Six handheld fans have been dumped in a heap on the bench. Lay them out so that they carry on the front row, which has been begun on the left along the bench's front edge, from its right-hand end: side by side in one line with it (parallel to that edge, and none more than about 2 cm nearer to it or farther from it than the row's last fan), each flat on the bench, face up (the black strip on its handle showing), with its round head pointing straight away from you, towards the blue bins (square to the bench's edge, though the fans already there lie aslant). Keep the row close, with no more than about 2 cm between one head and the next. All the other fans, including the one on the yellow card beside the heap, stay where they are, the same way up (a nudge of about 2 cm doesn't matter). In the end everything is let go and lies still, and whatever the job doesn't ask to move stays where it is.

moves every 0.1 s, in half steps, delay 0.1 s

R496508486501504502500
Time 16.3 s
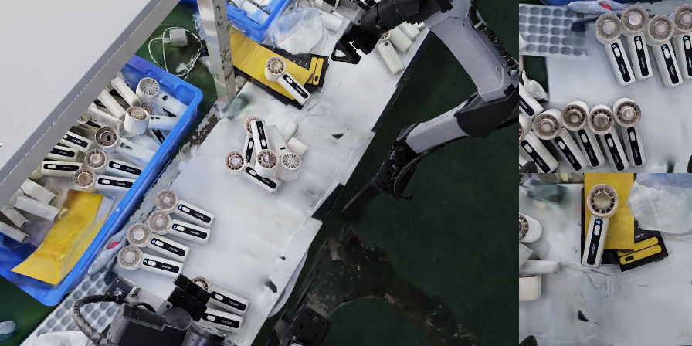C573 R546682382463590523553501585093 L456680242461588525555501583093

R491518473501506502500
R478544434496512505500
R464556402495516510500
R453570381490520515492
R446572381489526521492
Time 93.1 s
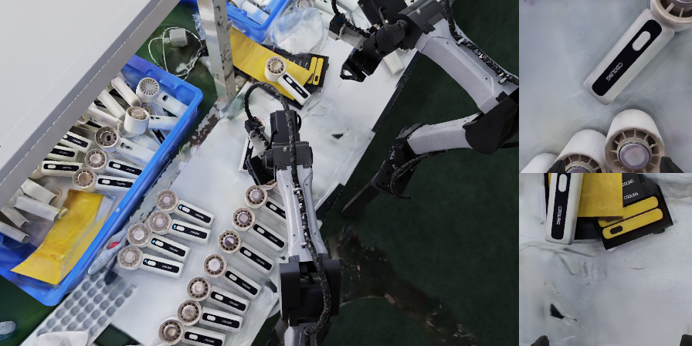C573 R556707384471593520555499584078 L495727326476594523591514539059

R496506498 L489530574507628473500
R496506498 L500538582518608480500
R496506498 L532550560515576479500
R496506498 L550550547512552481500
R496506498 L548524536512532486500
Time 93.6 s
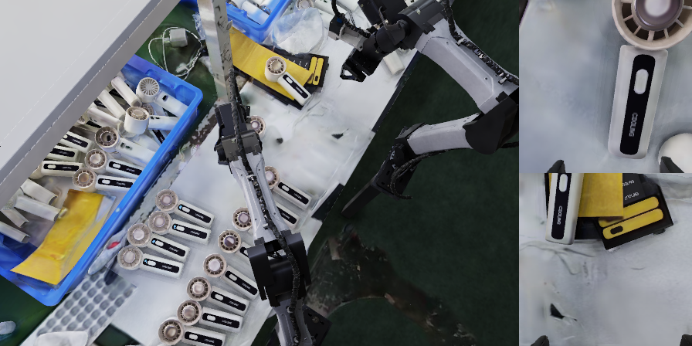C573 R556707384471593520554499584078 L487735335498596529599506488059

R496506498 L532504530513522490500
R497506499 L527502521510516489500
R498506501 L527502517507512489500
R498506501 L528504516507512489500
R500506500 L528504516506510487500
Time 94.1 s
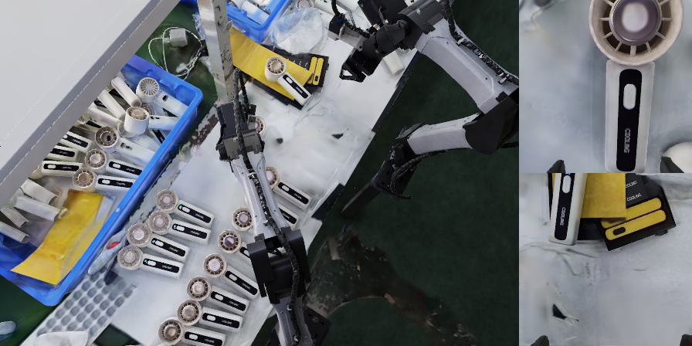C573 R556707384470593520554500584078 L488735336498595531598507484059

R500506500 L528504516506510487500
R500506500 L528504516506510487500
R500506500 L528504516506510487500
R500506500 L528504516506510487500
R500506500 L525504515507510489500
R500506500 L522504513505508490500
R500504500 L517504508503506493500
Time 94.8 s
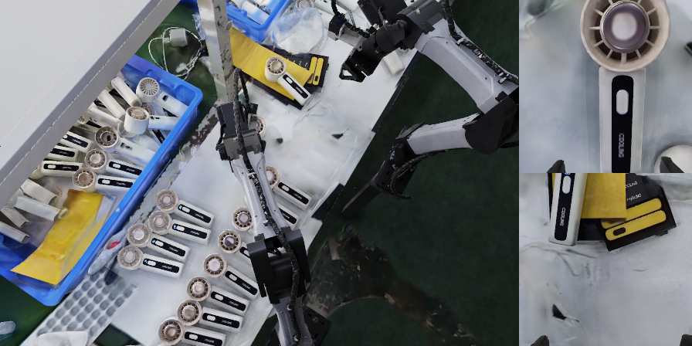C573 R556708384470593519554500584078 L490735338502594533598505481059

L514506503501504495500
L512506504
L511506503
L511506503
L511508503
L511508503
L511508503
L511508503
L513508502
L510508501
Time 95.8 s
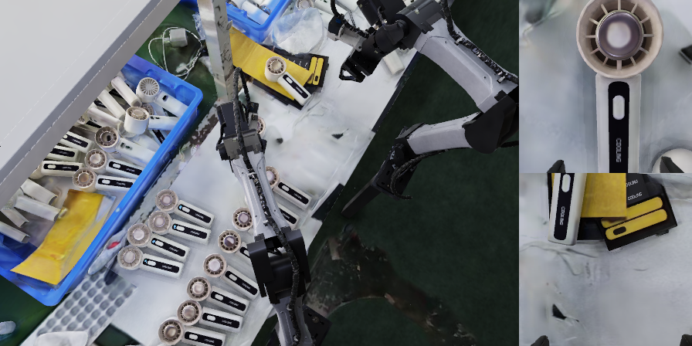C573 R556708384470594519554500584078 L490735338503594534598504480059

L509506499
L507508500
L507508500
L507508500
L507506500
L507506500
L506506499
L504506500
L504504500
L504504500
L504504500
L504504500
L504504500
L504504500
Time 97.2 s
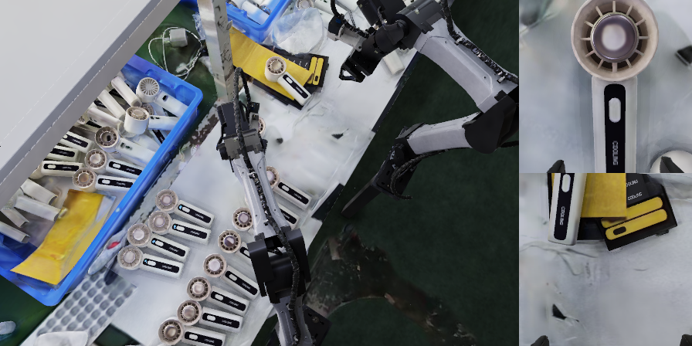C573 R556708384470594519554500584078 L491735338504594534598503480059

L503504498
hold
hold
hold
hold
hold
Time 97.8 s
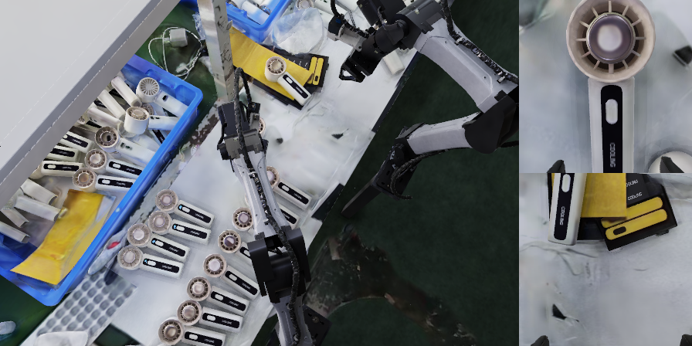C573 R556708384470594519554500584078 L491736338505594534598502479059

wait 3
L507516508500500496500
L517534516500502493500
L516554523500500493500
L515566524499500494500
L510564524
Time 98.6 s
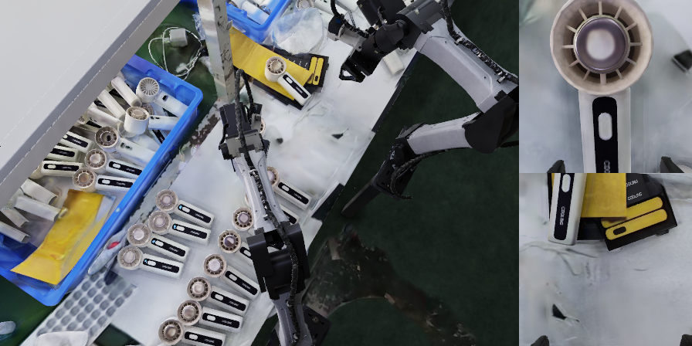C573 R556708384470594519554500584078 L494743340508594533597500477059

L504554526
L502538522
L501526518
L493508511503496501500
L487496506504496502500
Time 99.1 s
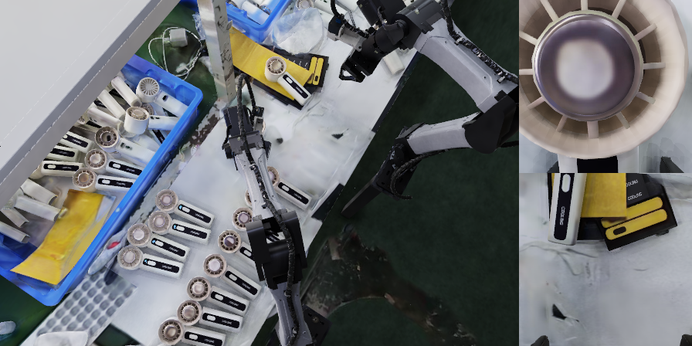C573 R556708384470594519554500584078 L494750343508594533597499477059

L488494503502496503500
L489496502
L491496501
L491496501
L491496501
L491496501
L491496501
L491496501
L491496501
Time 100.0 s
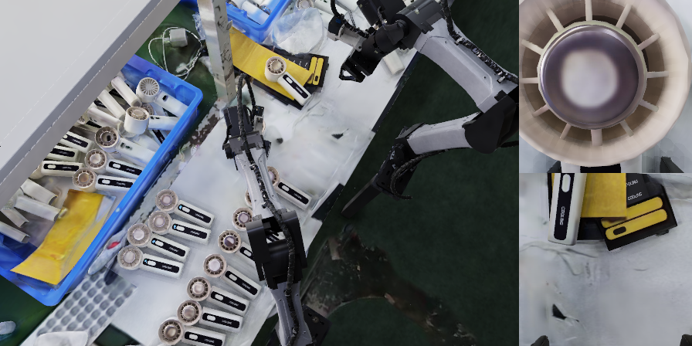C573 R556708384470594519554500584078 L494750344508594534597500477059

L493496500
L494496501
L497496502
L497496502
L498496501
L498496501
L498496501
L497496502
L497496502
L498496501
L498496501
L499496503502498499460
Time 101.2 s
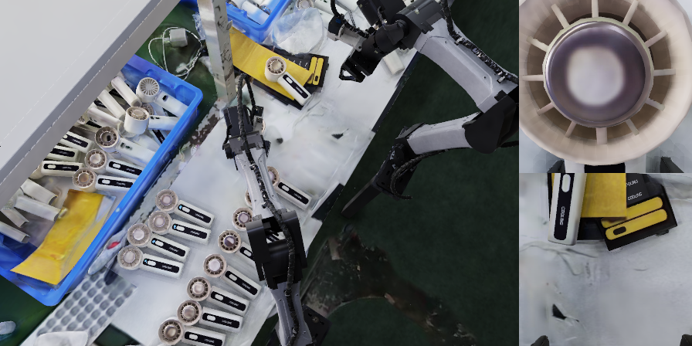C573 R556708384470594519554500584078 L494750344507594533597501477059

L498496501502498499460
L501496502502498499472
L501496502502498499474
L501496502502498499474
L500496500502498499474
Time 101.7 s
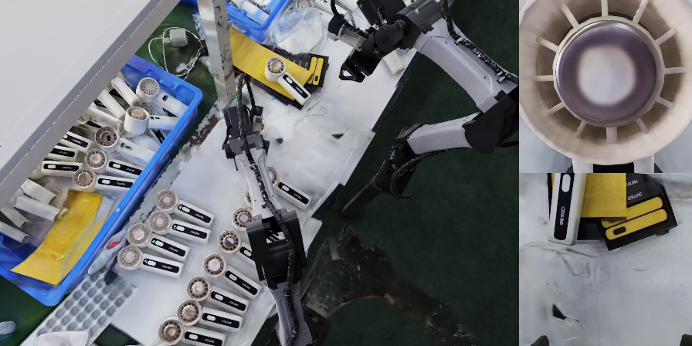C573 R556708384470594519554500584078 L493750344507594534598501478039

L500456504504498500490
L500418507507498500490
L499378503507496500490
L496340505509494504490
L519326493504476502490
L547328476497458499490
L579384457492428498490
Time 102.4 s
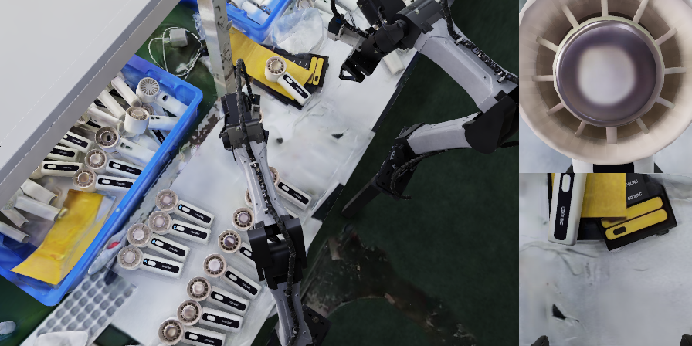C573 R556708384470594519554500584078 L493732345503594533599501488039

L606440447490404495490
L614490438493384497490
L605514441499370503490
L586520453514366508490
L573510470530366515490
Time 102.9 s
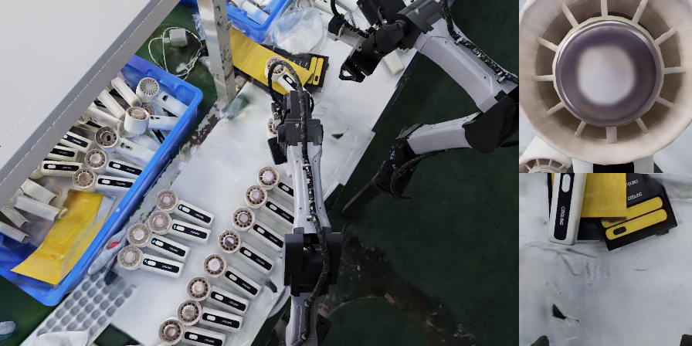C573 R556708384470594519554500584078 L523737332484597517586505550039

L548516483535388519490
L527524495535410519490
L499518505530440515490
L479516508522460513490
L473506509512478509490
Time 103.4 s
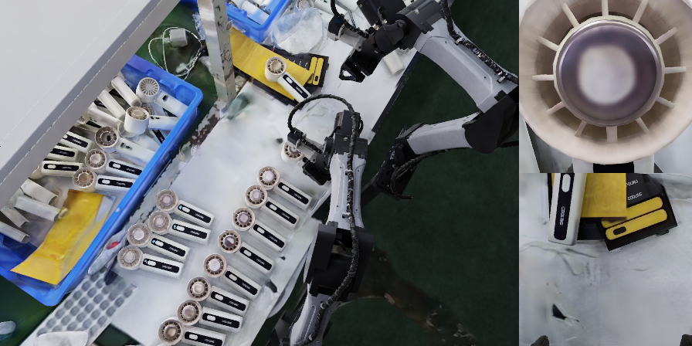C573 R556708384470594519554500584078 L532744329472594518560502580039

L477500505506488506490
L480496503503494505490
L480496498500496507490
L482496497499496505490
L484494496499496505490
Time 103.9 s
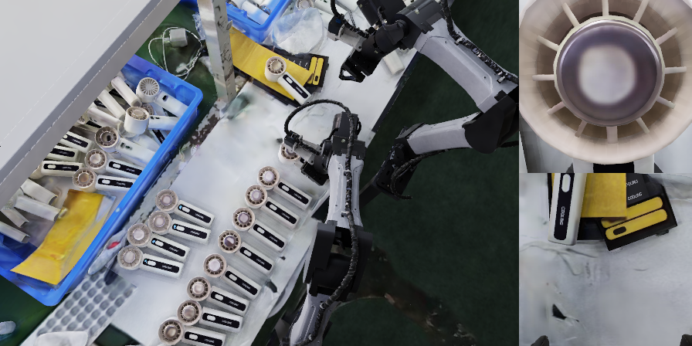C573 R556708384470594519554500584078 L531745330471594520556500583039

L485494498499496505490
L485494498499498505490
L485494498500498507490
L485494498499498505490
L485494498499498505490
L485494498499498505490
L486494497499498505490
L486494497499498505490
L486494497499498505490
L488494496499498505490
L488494496499498505490
L489494497499498505490
L490494499500498507490
L490494499500498507490
L490494499501498506490
L490494499
L490494499
L489494497499498505490
L489494497499498505490
L475494494502498511490
L463494492504498514490
L460506489504498514490
L465508493505498511490
L479496504510500508490
L487488510511502507490
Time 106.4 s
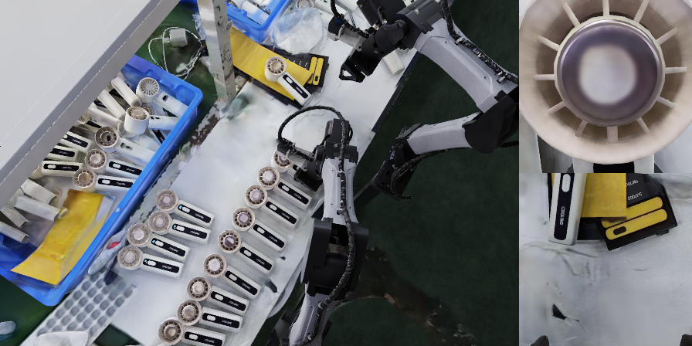C573 R556708384470594519554500584078 L526751326467593516554504584039

L496488509508504505490
L501496509504504502490
L500496507504504502522
L500496504504502502521
L501496502502502503518
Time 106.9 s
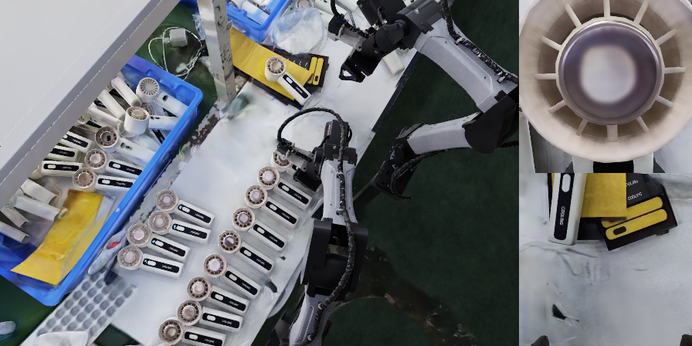C573 R556708384470594519554500584078 L526751328468593519554502584059

L498496497
L499498494
L497498495
L504468491
L509436488
L508394486500502504500
L506356487504500507500
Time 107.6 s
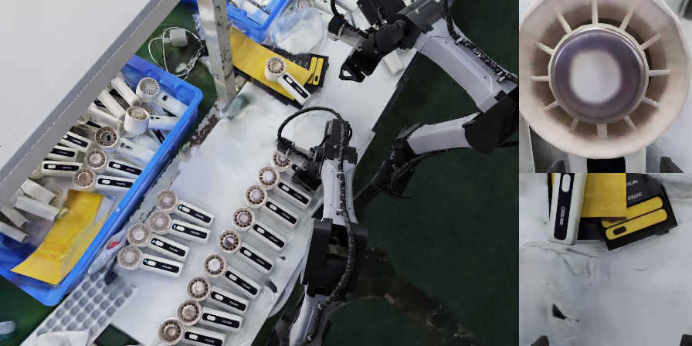C573 R556708384470594519554500584078 L527745328467593519554502584059

L519354474504500507500
L532370460
L533428447493500504500
L527472441488500503500
L515496463491500501500
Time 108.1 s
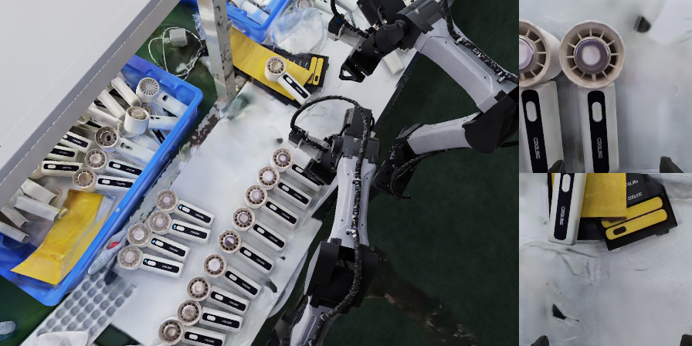C573 R556708384470594519554500584078 L533730324467592521555501583059

L510502485496500498500
L506496494
L506494494
L506494494
L506494494
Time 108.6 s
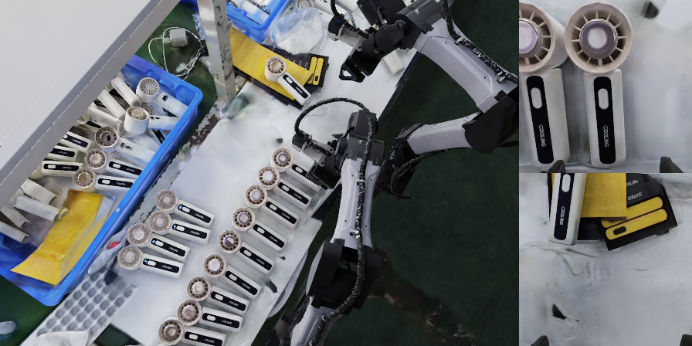C573 R556708384470594519554500584078 L534730324467592520555502583059

L505494492
L506494491
L506494491
L506494491
L505494492
L505494492
L506494491
L506494491
L506494491
L505494492
L505494492
L506494491
L506494491
L506494491
L505494492
L505494492
L505494492
L505494492
L503494493
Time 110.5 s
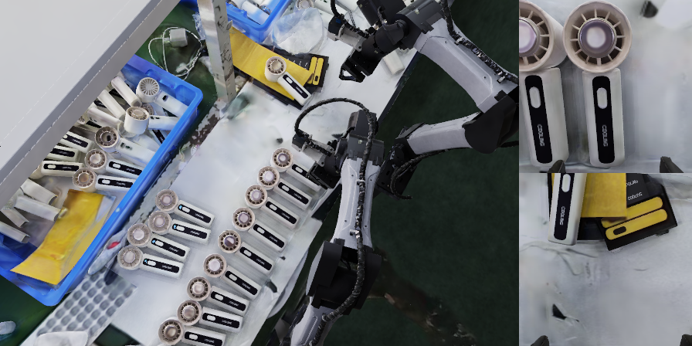C573 R556708384470594519554500584078 L534730324467592520555501583059

done
